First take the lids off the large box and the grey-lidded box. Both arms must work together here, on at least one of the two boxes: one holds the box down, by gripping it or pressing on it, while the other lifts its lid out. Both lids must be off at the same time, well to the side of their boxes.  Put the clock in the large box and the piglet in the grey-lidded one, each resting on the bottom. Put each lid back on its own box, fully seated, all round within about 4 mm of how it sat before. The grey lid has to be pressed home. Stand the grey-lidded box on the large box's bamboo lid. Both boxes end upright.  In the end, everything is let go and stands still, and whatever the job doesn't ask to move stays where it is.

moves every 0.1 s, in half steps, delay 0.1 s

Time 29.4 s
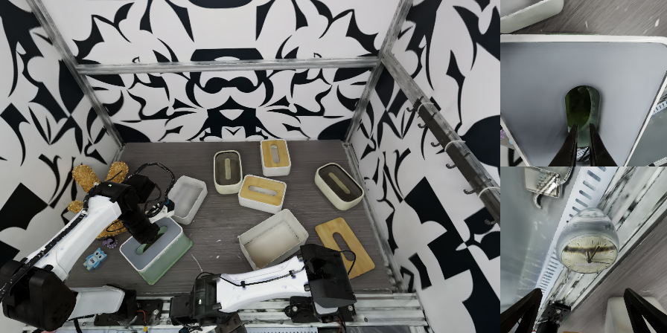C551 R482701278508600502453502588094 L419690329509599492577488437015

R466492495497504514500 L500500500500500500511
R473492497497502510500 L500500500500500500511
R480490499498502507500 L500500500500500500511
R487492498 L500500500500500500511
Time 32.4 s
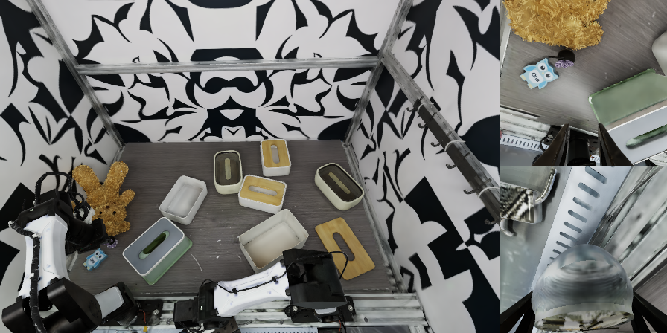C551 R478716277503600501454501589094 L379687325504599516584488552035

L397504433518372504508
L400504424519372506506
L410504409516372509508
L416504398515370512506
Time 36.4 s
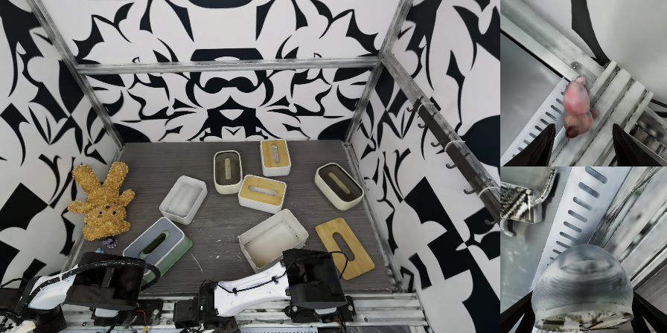C551 R478716277503600501454501589094 L346716275460590484439486578066

L472512480495494510500
L479502484495494510500
L489496487496496508500
L496498489495496504500
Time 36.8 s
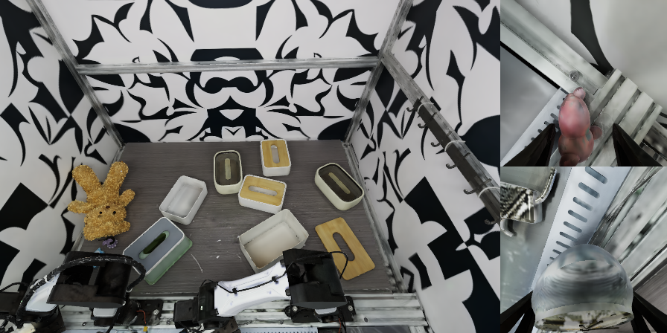C551 R478716277503600501454501589094 L343718273457589483438485577066

L500500489
L503502490
L503502490
L504502492
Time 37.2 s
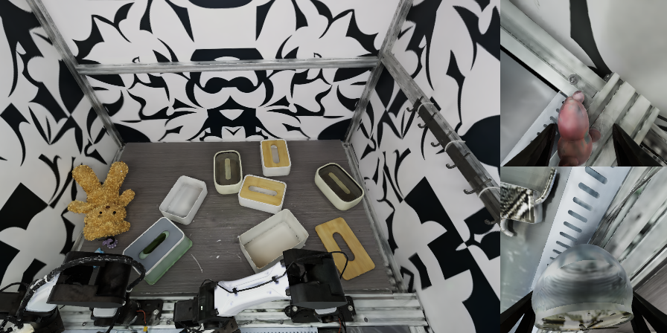C551 R478715277503600501454501589094 L342718273456588482438485577066

L500500494
L501498496
hold
hold
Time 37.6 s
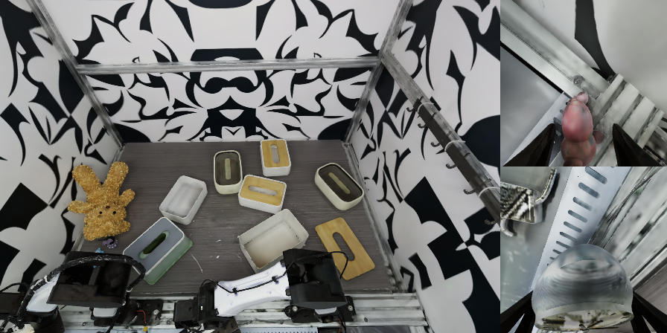C551 R478715277503600501454501589094 L342718272457588481437486577066

hold
hold
R500502500500500500485 L500500500502500499460
R500502500500500500485 L500502500503500501460
R500502500500500500490 L499502503503500501465
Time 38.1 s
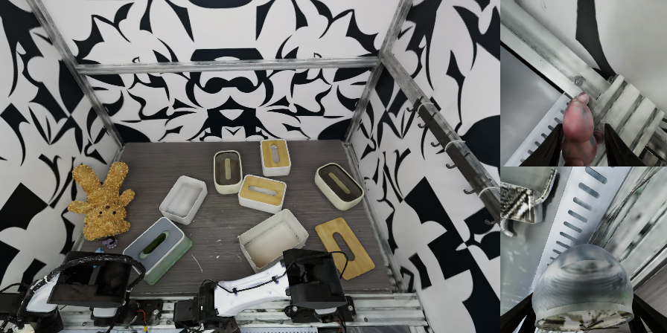C551 R478716277503600501454501589089 L342718272457588480437486576038

R502502499500500500491 L500502506502502499485
R502478499500500500491 L500502506502502499488
R502454499 L500502506502502499489
R498404501 L510480511502502499489
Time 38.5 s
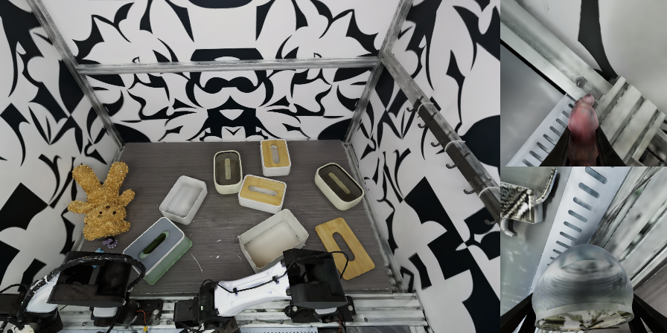C551 R479715277504600501454501589089 L342718271457588480436486576025

R494358500 L521460516
R503352509 L538412529
R524372519 L548374538
R553418536500522487490 L544358552
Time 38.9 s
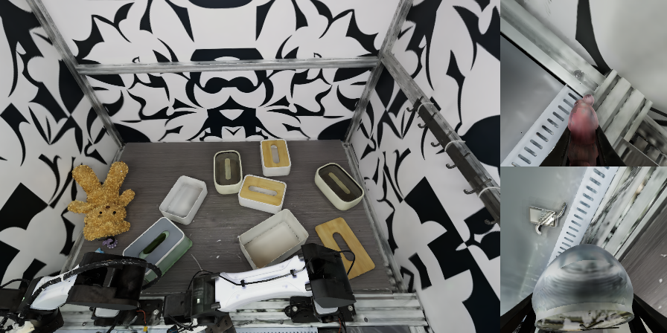C551 R475694277496600500454498589089 L344707276452586482440483578025

R561446550499546485490 L548368557498494490490
R579466582498580490490 L546414556498500482490
R591474605498604494490 L540450547495506481490
R606484623499622496490 L535478555491536480490
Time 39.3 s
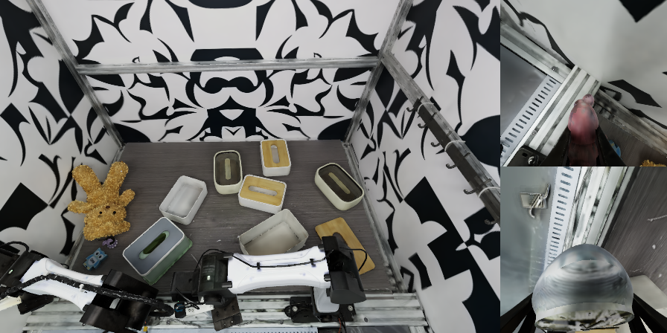C551 R483688287500600500477500597089 L347688287449585487446480582025

R608490627498628494490 L525482576488568483490
R603496624499616498490 L529484609487602488490
R600500623501602502490 L535486636488624490490
R599502621504590505490 L549490640488630490490
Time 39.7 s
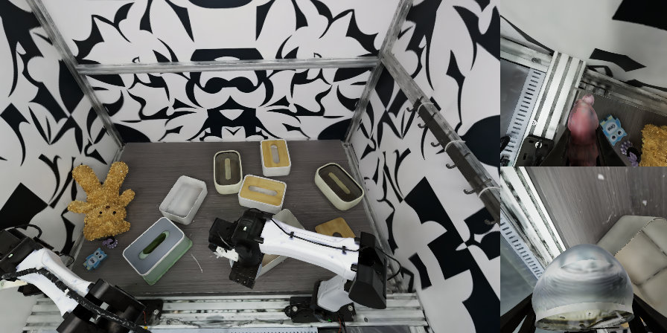C551 R501686309501600500541500591089 L351687300455589498476490596025

R593500622507584508490 L556492631487624492490
R574506603507570508490 L569490613489618493490
R554514589507558508490 L582488602490616495490
R527550556505532507490 L601486604490626497490
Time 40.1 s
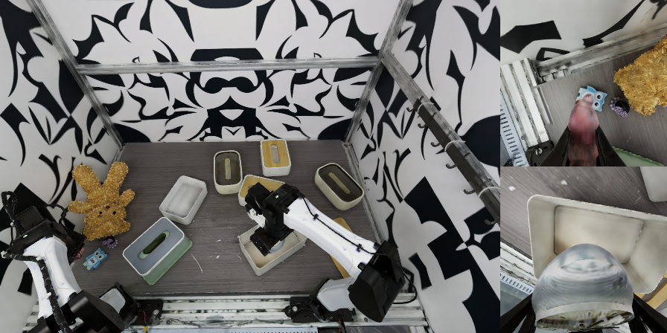C551 R519687329499600503580500559089 L362688322467592520545496589025

R509582535504516505490 L616490609486636497490
R497604520503504503490 L626496614489626498490
R489602521506502506490 L627498616491612499490
R482582528509502507490 L627498616497586499490
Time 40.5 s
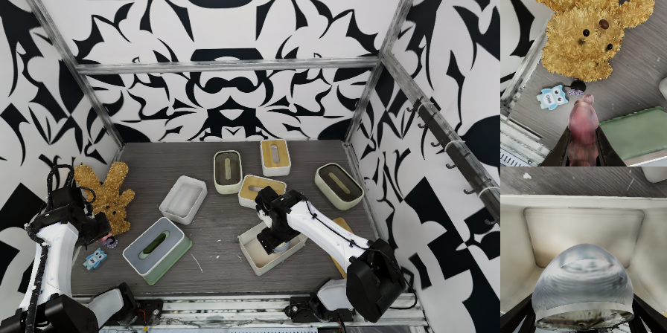C551 R522700330500600501584499555089 L378688336484595528587501549025

R481566530509502507490 L623496623506564500490
R480552528508502505490 L621496628510550498490
R484548525506500506490 L618496632512544498490
R488534519504500505490 L617498636512540498490
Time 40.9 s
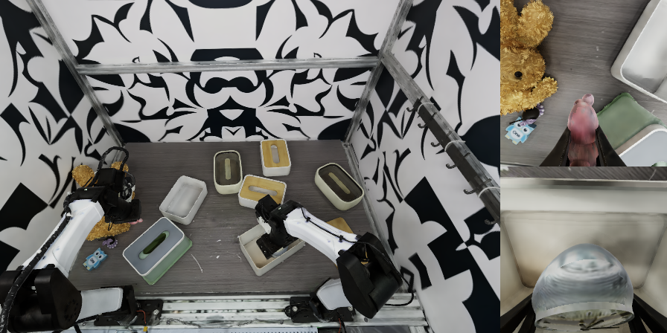C551 R521711331499600503584500554089 L399691354496596529600501509025

R489520517 L622498637513540495490
R491510512 L623500634513540495490
R495508508 L627500633511542496490
R496506506 L616516620509542497490
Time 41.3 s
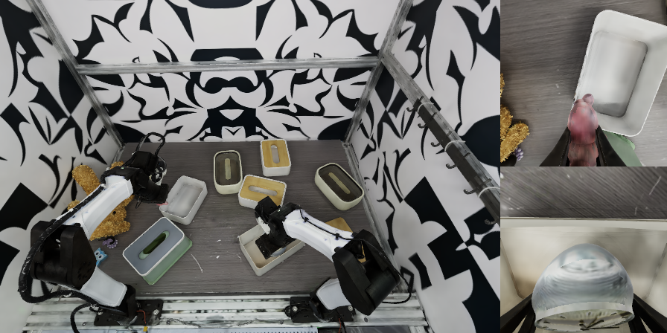C551 R520713333497600505584500554089 L420694376503595532599501485025

R498508505 L607530606509542495490
R498506505 L573560567505530496490
L547578541505518496490
L525576523505510496490
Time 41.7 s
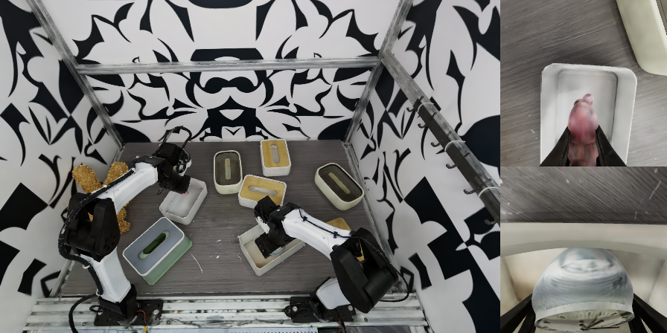C551 R520714334496600506584500554089 L433703388509594532595502469025

R501500496 L517574513505506496490
R501500496 L516564514504504494490
R501498497 L516558514504504494490
L516538514504504494490
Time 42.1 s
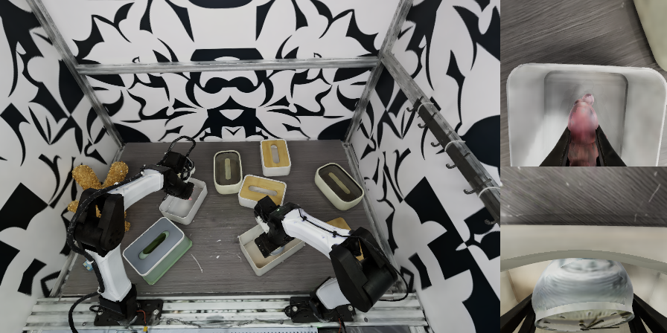C551 R520714334496600506584500554089 L433712388509594532595502469025

L515522512502504495490
L513510508
L513506506
L511508502
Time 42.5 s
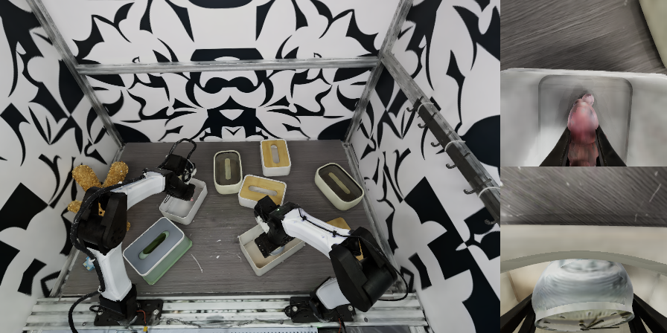C551 R520714334496600505584500554089 L433715390510593534595501469025

L511508502
L509508501
L507506502
L505500502
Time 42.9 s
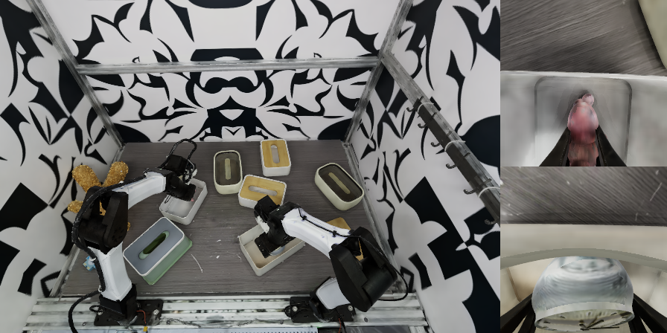C551 R520714334496600505584500554089 L434716390511594533595500468025

L504498501
hold
hold
hold
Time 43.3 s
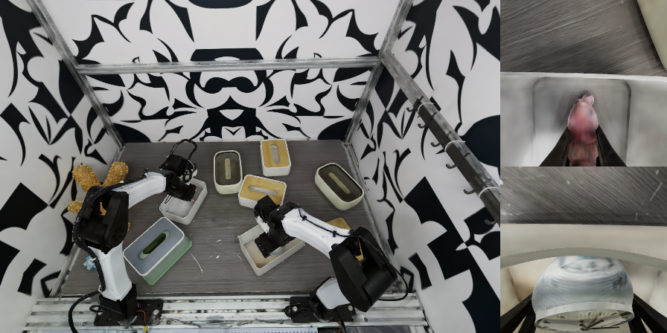C551 R520714334496600505584500554089 L434716390512594533595500467025

hold
R500498500500500500514 L501496502501500502520
R500498500500500500507 L501496502501500502520
R500496500500500500506 L498494501501500502515
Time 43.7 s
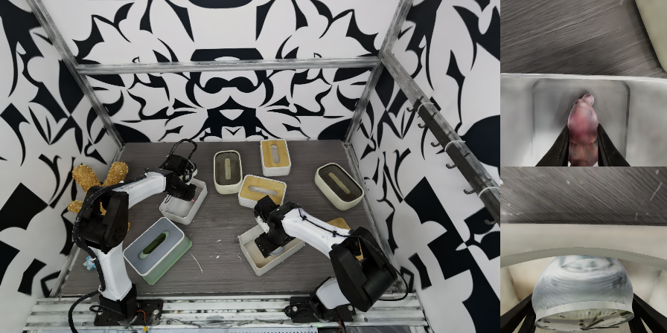C551 R520714334497600505584500554094 L434716390512593534594500467044

R500496500 L496494499
R498478501 L497478497
R499462503 L497460497
R497422503 L495440493
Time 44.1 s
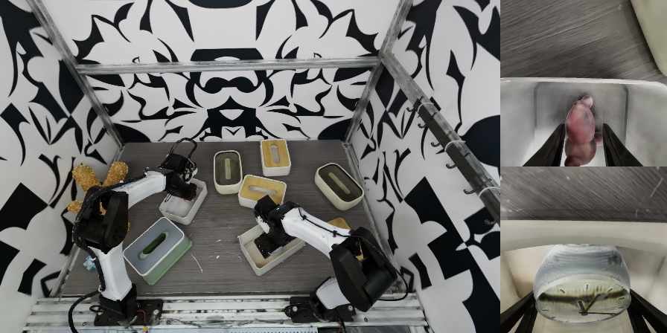C551 R520713333498600503584500554094 L435715390512593534594500467044

R494390506505500502500 L493428486
R496376506506502504500 L489426476485498505500
R501380497 L487426469474498510500
R509412488 L482426457457498516500
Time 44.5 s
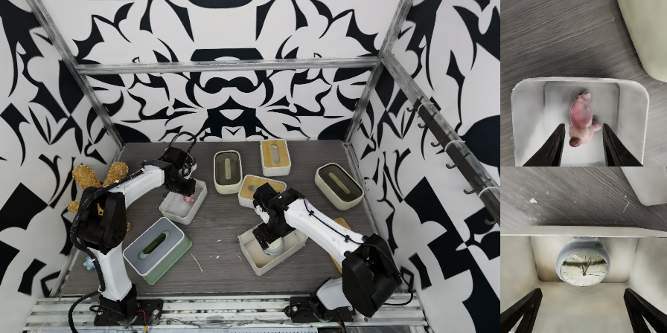C551 R518694336495600507584500554094 L435703392511594531594499467044

R510436486 L476450434438500523500
R508466487 L470484417433500526500
R504482492 L467498410437500525500
R499492498 L470504417452500520500
